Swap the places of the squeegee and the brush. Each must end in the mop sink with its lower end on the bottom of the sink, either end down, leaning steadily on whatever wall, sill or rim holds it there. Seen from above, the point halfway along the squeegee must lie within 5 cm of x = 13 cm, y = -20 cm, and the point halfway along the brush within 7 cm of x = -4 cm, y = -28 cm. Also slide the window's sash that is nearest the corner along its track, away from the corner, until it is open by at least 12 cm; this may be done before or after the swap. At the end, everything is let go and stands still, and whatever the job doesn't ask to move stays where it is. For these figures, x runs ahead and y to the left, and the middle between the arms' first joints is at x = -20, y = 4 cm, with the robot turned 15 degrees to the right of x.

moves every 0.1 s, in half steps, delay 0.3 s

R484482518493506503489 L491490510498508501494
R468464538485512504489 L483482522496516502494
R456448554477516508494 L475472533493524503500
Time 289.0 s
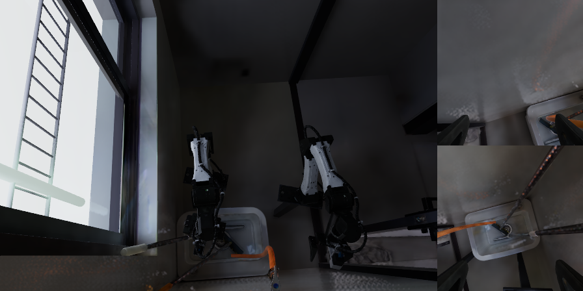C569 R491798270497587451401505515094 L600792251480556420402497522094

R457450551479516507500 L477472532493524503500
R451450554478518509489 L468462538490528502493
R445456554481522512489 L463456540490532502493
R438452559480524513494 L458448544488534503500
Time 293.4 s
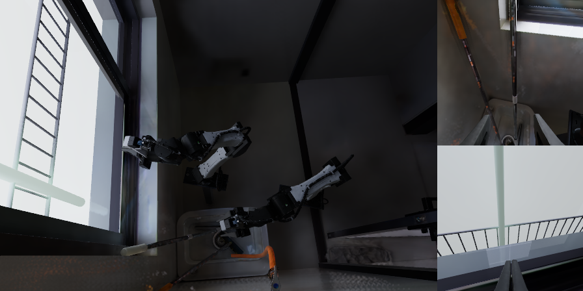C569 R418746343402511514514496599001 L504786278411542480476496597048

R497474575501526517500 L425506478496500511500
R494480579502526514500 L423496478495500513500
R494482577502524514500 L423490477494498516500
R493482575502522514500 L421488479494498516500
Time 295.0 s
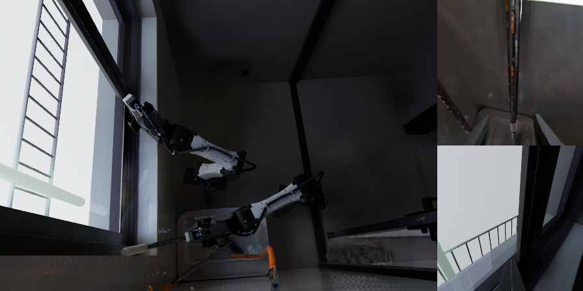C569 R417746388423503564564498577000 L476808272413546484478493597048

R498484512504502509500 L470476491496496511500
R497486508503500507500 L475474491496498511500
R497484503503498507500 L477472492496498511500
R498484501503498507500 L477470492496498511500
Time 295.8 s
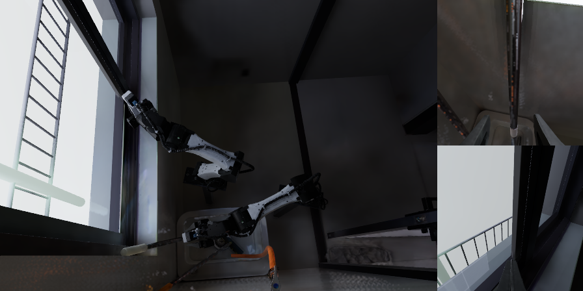C569 R416747392425502566566498575000 L473808271412545484478493597048

R499494498 L495492498
R502496499 L499494498
hold
hold
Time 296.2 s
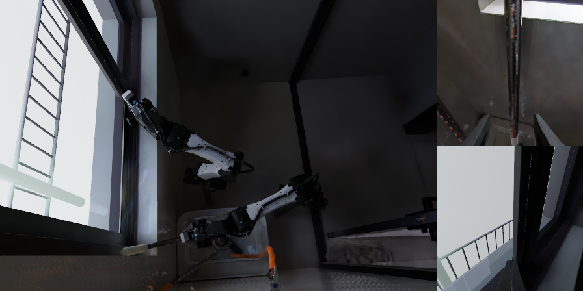C569 R416745392425499566566499575000 L471806270411542482478494597048

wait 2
R488502518499502498500 L481510497
R474502535500504500500 L463520494
R461504547 L451528493
R454500546500502500500 L452536494
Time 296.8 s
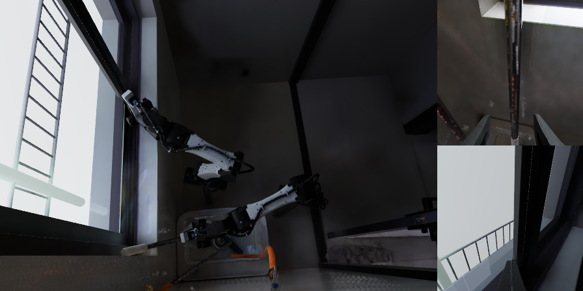C569 R416745392425499566566499575000 L471805270411541482477494597048

R455496541 L458530494
R457490536 L462520492
R471468530504500509500 L466514493
R476458525507500512500 L468514496
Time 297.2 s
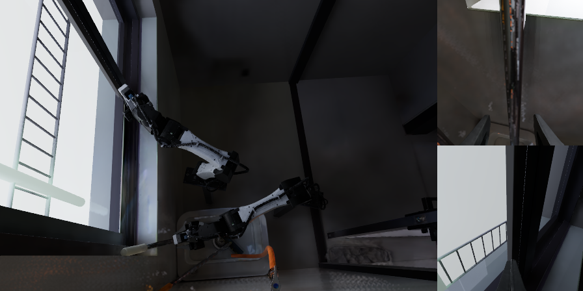C569 R411749400427502568568498573000 L463810269411542482478494597048

R481464532507500510500 L472516497500500500495
R482470538504498509500 L473518498502500499495
R480476550502496506500 L484514498502500499494
R480478554502494506500 L492510501
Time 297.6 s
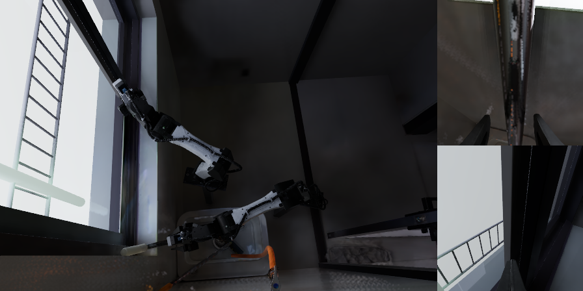C569 R407750406428503570570498572000 L458812267411541482477494597047

R479478568502494506500 L499508503502500499494
R478476590505498507500 L499506503500500500495
R481470608507504510500 L499506503500500500494
R479470624509508511500 L499506503
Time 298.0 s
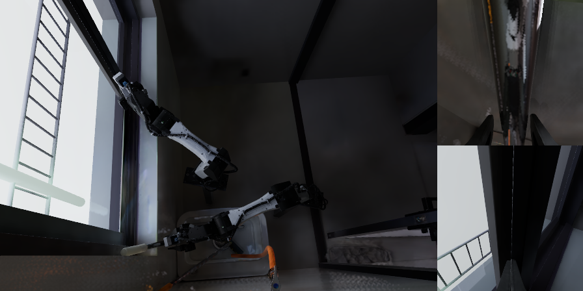C569 R406749411426503568568498574000 L455813267411541482477494597039

R480470602509510511500 L501508502
R480470600510508513500 L501510502
R478476596509506511500 L501510502
R479480572508502508500 L501510502
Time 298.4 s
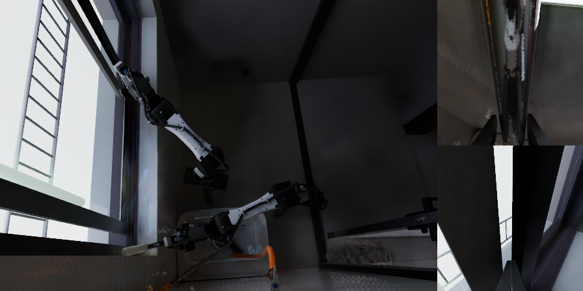C569 R405749422425505566566499575000 L455813267410540482477494597033

R479482563505500507500 L503510501501500497467
R481482556505498507500 L502510499501500497467
R480482550505496507500 L504510498501500497485
R481482547505498507500 L503510497500500496485
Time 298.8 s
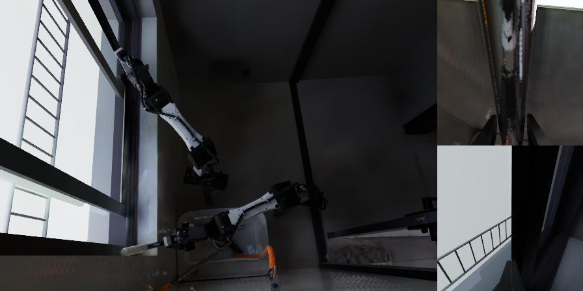C569 R404749436428503569569499572000 L455813267410540482477493597025

R481482547507500506500 L503510497500500496485
R481482543507500506500 L503510497
R482482540507500506500 L503510497
R482482538507500506500 L504510498
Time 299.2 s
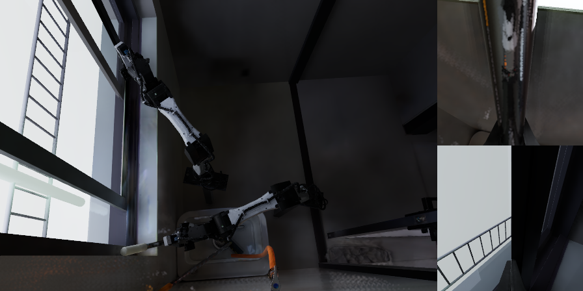C569 R404749442427503569569499573000 L455813268410540482478493597016

R483482536507500506500 L502510499
R483482536507500506500 L502510499
R482482534507500506500 L503510501
R482484529507500506500 L501508502
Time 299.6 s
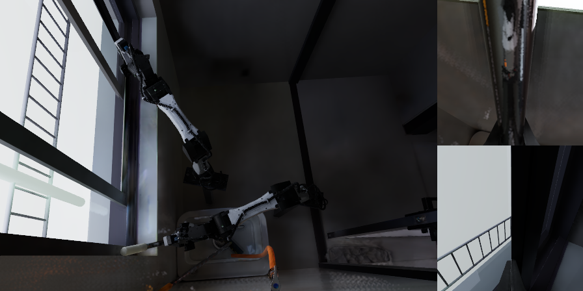C569 R403749445427504569569500573000 L455813268410540482478493597016

R482484525508500508500 L501510502
R483484520507500506500 L503510501
R484484520507500506500 L502508499
R484484520508500508500 L503508501
